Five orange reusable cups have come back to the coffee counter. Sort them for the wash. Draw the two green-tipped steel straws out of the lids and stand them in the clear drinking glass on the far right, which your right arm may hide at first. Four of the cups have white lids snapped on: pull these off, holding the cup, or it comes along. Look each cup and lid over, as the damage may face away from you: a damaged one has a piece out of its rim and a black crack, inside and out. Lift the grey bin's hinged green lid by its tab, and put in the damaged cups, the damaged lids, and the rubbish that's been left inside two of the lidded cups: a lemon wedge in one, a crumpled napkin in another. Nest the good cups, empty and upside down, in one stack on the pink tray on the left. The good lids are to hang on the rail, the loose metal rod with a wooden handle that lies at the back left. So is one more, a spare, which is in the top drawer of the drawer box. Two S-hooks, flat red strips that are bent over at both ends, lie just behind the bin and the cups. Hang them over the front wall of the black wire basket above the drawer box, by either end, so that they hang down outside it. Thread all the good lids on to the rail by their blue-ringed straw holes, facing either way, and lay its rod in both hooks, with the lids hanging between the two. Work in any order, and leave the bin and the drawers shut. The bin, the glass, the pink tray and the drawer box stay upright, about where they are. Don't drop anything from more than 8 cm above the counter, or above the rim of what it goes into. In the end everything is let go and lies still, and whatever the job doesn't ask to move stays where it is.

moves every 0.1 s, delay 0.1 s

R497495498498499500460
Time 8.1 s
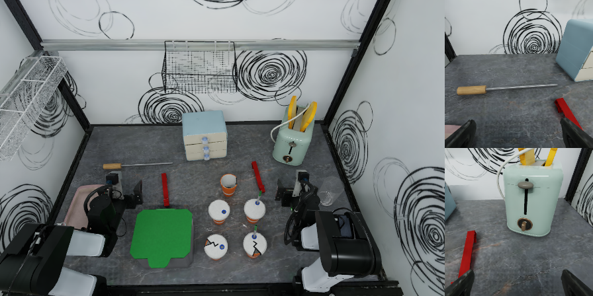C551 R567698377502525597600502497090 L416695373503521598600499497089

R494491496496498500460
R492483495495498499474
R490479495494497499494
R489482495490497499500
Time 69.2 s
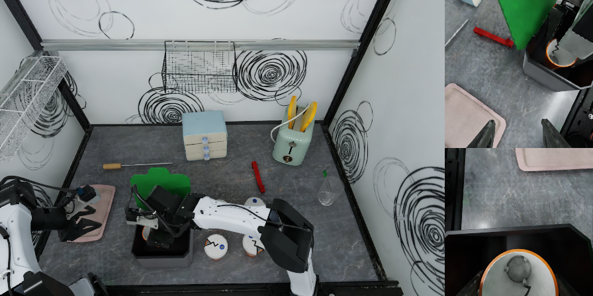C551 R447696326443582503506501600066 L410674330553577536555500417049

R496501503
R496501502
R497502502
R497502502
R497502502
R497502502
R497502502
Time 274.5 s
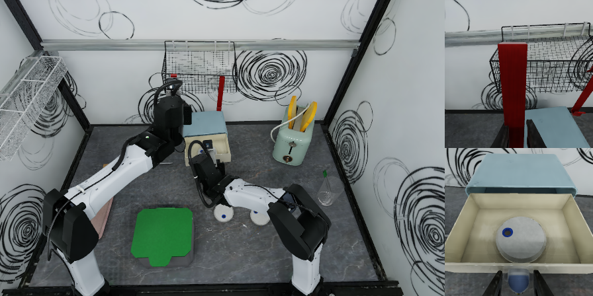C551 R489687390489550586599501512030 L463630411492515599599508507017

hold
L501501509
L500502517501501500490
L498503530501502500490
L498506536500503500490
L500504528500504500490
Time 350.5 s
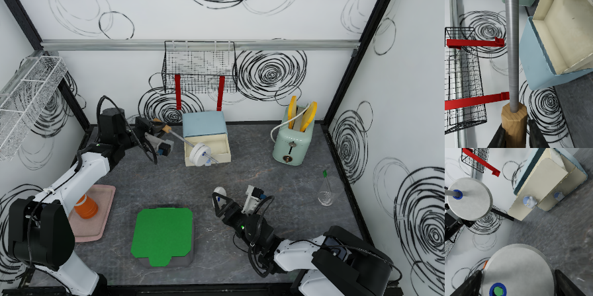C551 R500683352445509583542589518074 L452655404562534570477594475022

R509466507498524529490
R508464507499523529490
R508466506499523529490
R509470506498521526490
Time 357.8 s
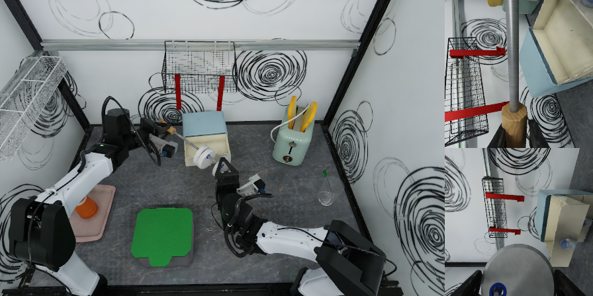C551 R502660366485499599498600501074 L457654402565534568476594475022

L506500497500501500490
L505500498
L502500499
hold
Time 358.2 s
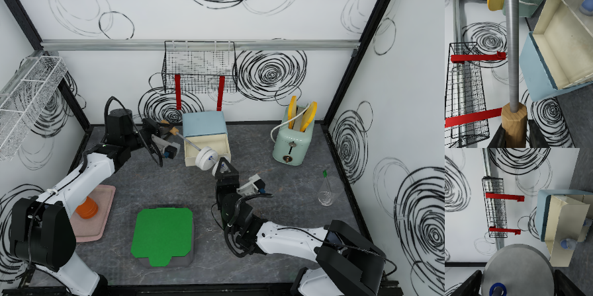C551 R502660366485499599498600501074 L459654401566534567475594476022

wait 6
R496500505
R491500509
R486499514
R485499514
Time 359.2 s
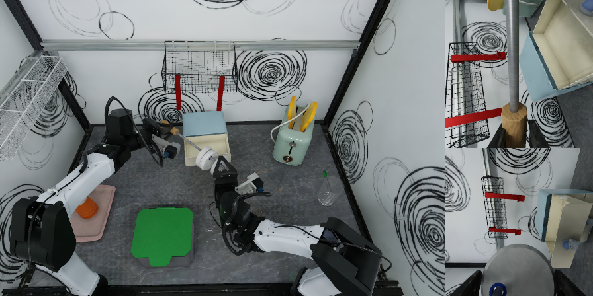C551 R500660368486499599498600501074 L459655401565534567476594476022

R488499510
R490500508
R492500507
R492500507
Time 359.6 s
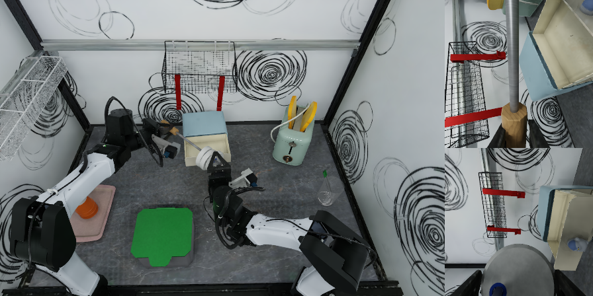C551 R496660372486499599498600501074 L459655401565535567476594476022

R492500506
R494500505
R494500505
R494501505
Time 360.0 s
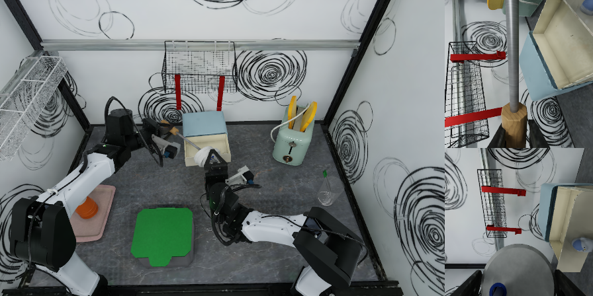C551 R494660374486499599498600501074 L459654401565534568476594476022

R494501505
R496502503
R498502502
R499502501
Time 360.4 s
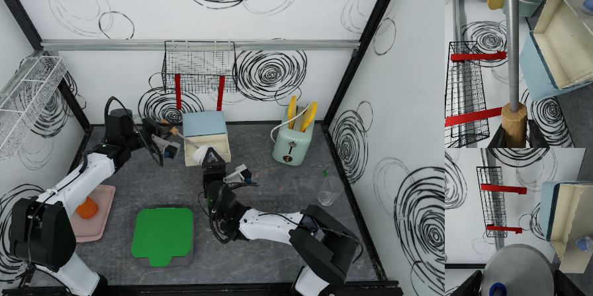C551 R492660375486499599497600501074 L459654401565534568476594476022

R500502500
R500502500
R500502500
R500502500
R500502500
R500502500
R500502500
R500502500
hold
R500502500
R500502500499500499517 L499500502499498500490
R500502500499500499517 L498499504499495500490
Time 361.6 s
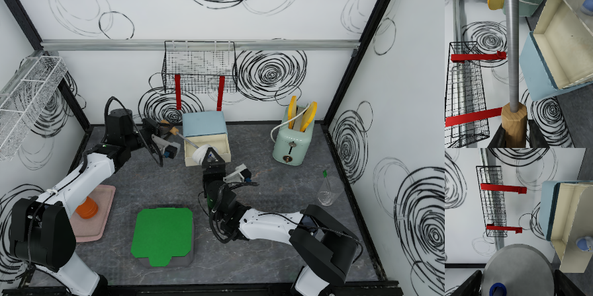C551 R492660375485499599497600501075 L459654401565534568476594476022

R500502500500500499513 L496496509500489500490
L492493514500483501490
R505502493 L487490520500476501490
R511502487 L482487525500471501490
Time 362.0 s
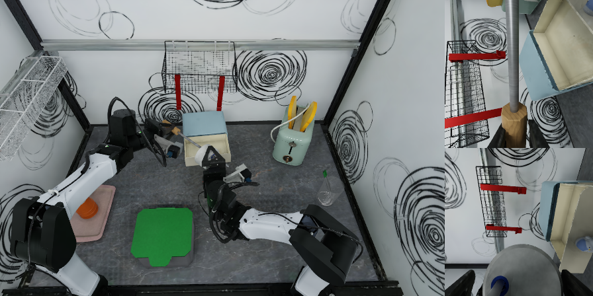C551 R492660375485499599498600501089 L460655402561536570476593474022

R522502477 L479482528501468500490
R530499468 L477479529502467500490
R526494473 L479486525501473500490
R525495472 L479493524499473500490
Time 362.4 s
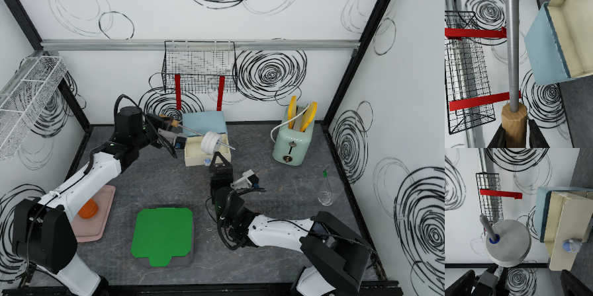C551 R499661370485500599499600500089 L458649406544534583481594472022

R527500470 L479499525498472500490
R526503472 L482502523498475500490
R524502476500501498500 L481500524498473500490
R521504479499501495500 L478497525499471501490
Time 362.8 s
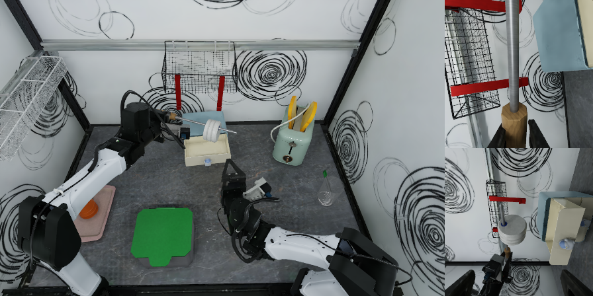C551 R507659362485497599496600502089 L456647410528534590485594469022

R516511487500500488500 L479494525500471500490
R511512495501500482500 L479495522500473500490
R504515503502499476500 L480499517499477500490
R501514507504498472500 L482501514499480500490
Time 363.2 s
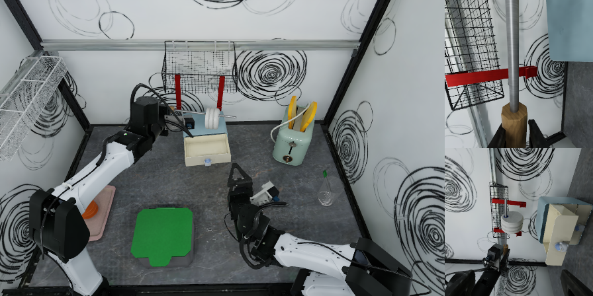C551 R511660359485497599503600503089 L453644415510534593491594467022

R499513508505497470500 L485503511499484500490
R498512507506496469500 L488503509500488500490
R498509506507496470500 L490503508500491500490
R498508506507496470500 L492502508500492500490
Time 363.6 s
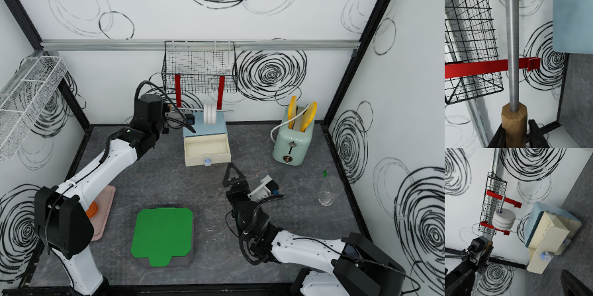C551 R511664363483499599530595506089 L451644417501535594493593465022

R497508506507496470500 L493502508500493499490
R497507506507496469500 L493501508501493499490
R497508506507495469500 L494501508501493499490
R498508506507495469500 L494501508501493499490
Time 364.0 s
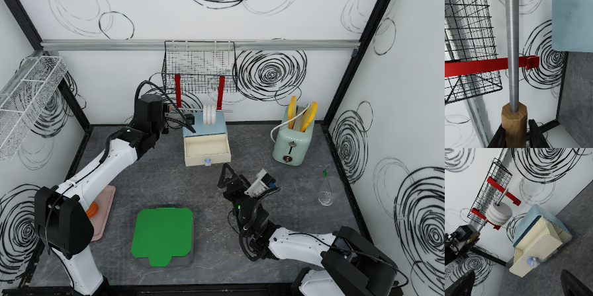C551 R511666366480499598555582512089 L451645417500536593493593464022

R497507506507495470500 L494501508501493499490
R496507506508495470500 L494501508501494499490
R496507506508496470500 L494501508501494499490
R496506507508496470500 L494501508501494499490
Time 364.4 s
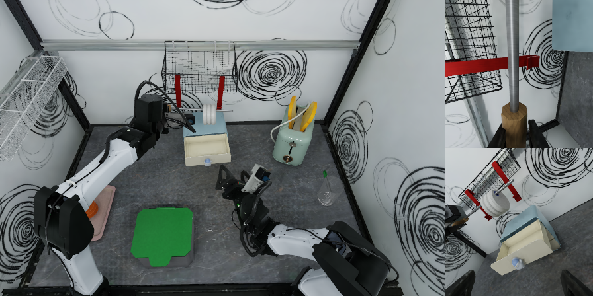C551 R510670370476501597576562518089 L451644417500536593493593464022

R497503507508496470500 L494501508501494499490
R497501508509496471500 L494501508501494499490
R496499508509495473500 L494501507501494500490
R494498508509496476500 L495500505501496500490
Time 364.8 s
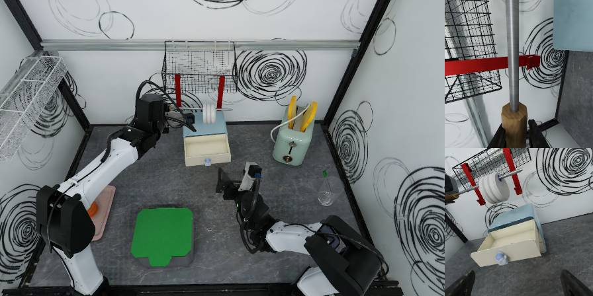C551 R510674372474504596590536523089 L450645418498536593494593464022

R494495507508496480500 L496498503
R494494506508496482500 L498496502
R496494506508497483500 L498496502
R497496506507497485500 L498497502
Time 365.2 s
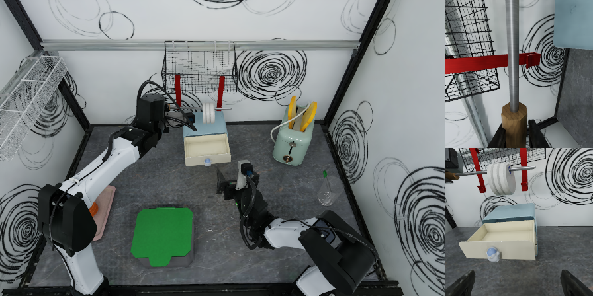C551 R510675375472506596595515527089 L450645418496536593495593464022

R496496505506498487500 L498498501
R497493503505498492500 L498498501
R497490501505499496500 L498499501
R498492501504499498500 L498498501
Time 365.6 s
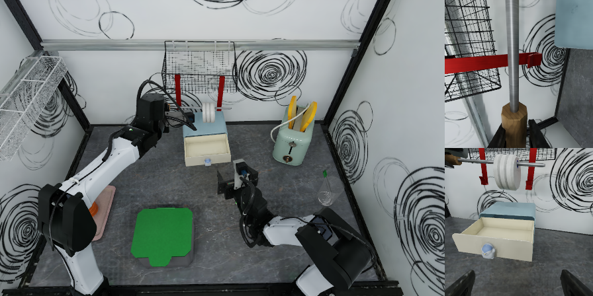C551 R509677376470507595596502529089 L450645418496535593495593464022

R498492500503499499500 L498498501
R498492500503499500500 L498498501
R499492500503500501500 L498499501
R499492500503500501500 L498498502
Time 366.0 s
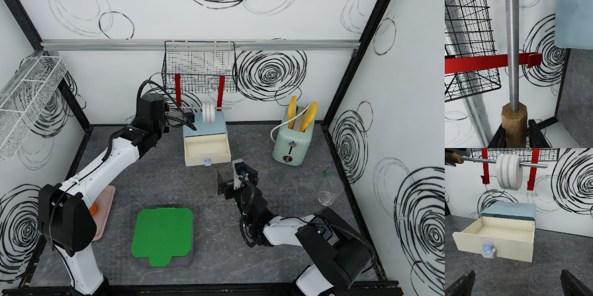C551 R509676376470507595595500530089 L450645418496535593495593464022

R499492501503500501500 L498498501
R499492501503500501500 L499499501
R499492501503500501500 L499499501
R499492501503500501500 L499499501
R499492500503500501500 L499499501
R499493500 L499499501
R499494500 L499499501
R500495500 L499499501
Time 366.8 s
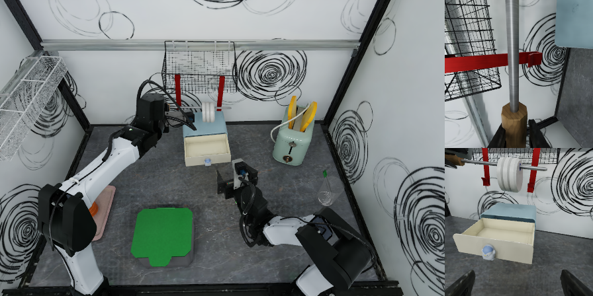C551 R509676376470505595595500530089 L449645418495535593495593465022

R499496500 L499499501
R500496500
R500496500
R500496500
R500496500
R500496500
R500496500
R500496500
R500497500
R500497500
hold
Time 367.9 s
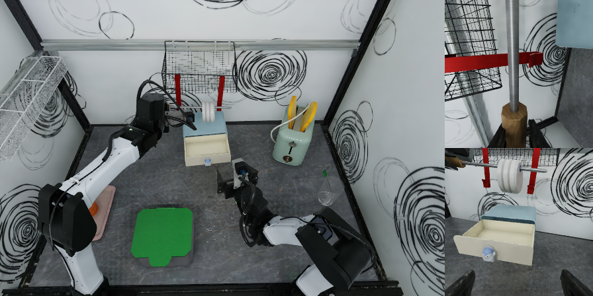C551 R509675376470504595595500530089 L449645418495535594495594465022

hold
hold
L497502510
L494503519500501501490
L493505526
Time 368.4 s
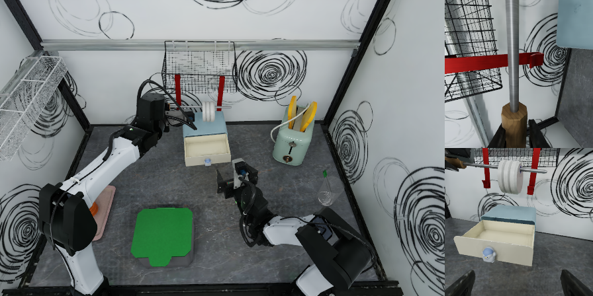C551 R509675376470504595595500530089 L450645420495535594495594465022

L492507527500502502490
L494505523499504502490
L499502514500504502490
L501501511500504502490
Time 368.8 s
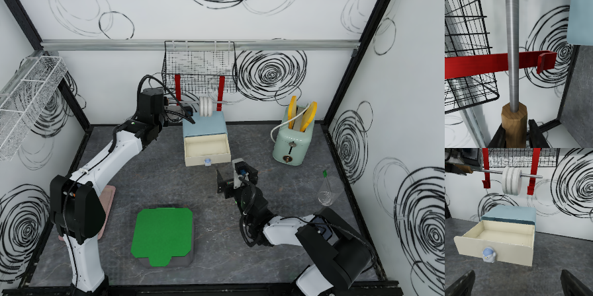C551 R509675376470504595595500530089 L447647428494535594495594465022

L500502509500504502490
L499502510500504502490
L498503508499503502490
L497502508
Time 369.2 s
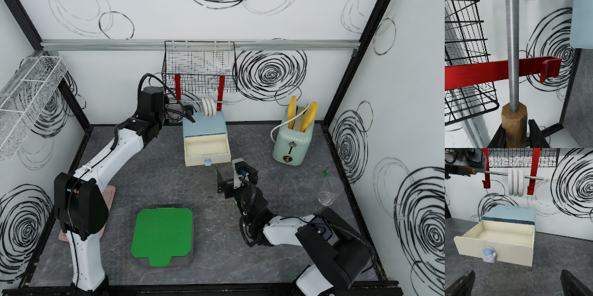C551 R509675376470504595595500530089 L448648431496535594494594465022

L497501508
L496502509
L495502508
L495500505
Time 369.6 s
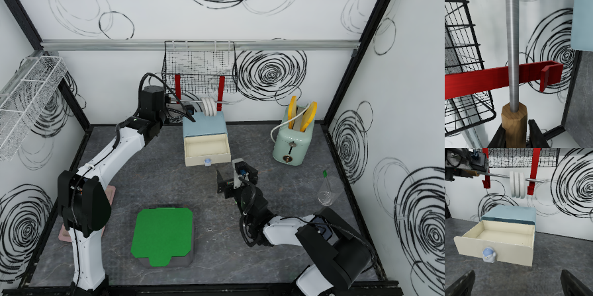C551 R509675376470504595595500530089 L448650433497535594493593465022

L495498502
L496497501
L496497501
L496497501
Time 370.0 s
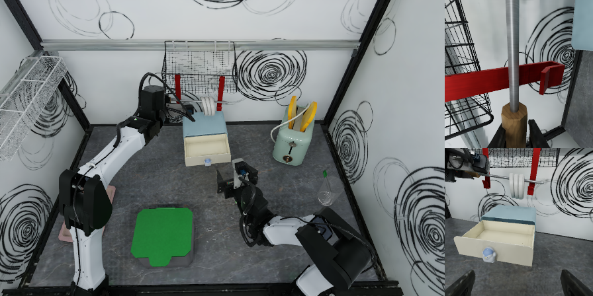C551 R509675376470504595595500530089 L448650434497535594493593465022

L496497501
L496497501
L496498501
L497498501
L498498500
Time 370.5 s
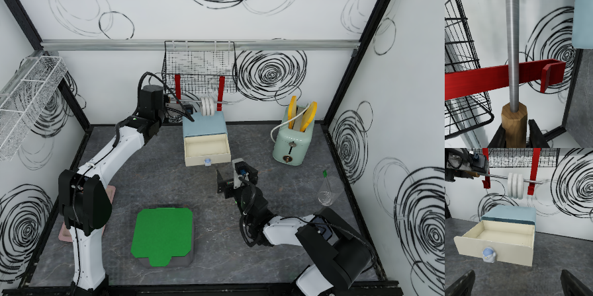C551 R509675376470504595595500530089 L447650434497535593492593464022

L499498500
L500498500
L500498500
hold
L500498500
L500498500
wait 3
L499506501
L498514502
L498524503
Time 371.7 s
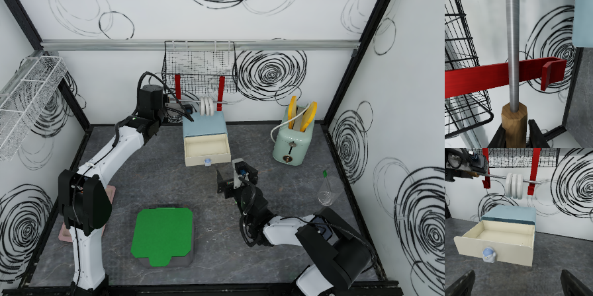C551 R509675376470504595595500530089 L447650434497535593492593464022

L497530503
L497532502
L497528502
L498524501
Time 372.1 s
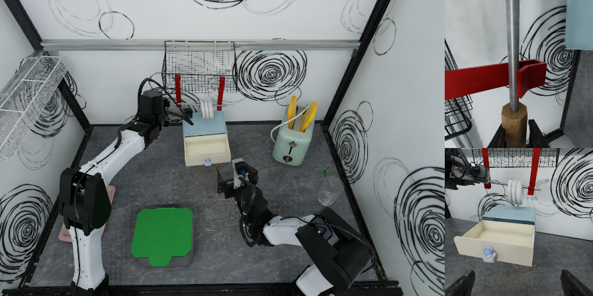C551 R509675376470504595595500530089 L446655435498534594492594465022

L498524501
L500516500
L501508499
L501507499
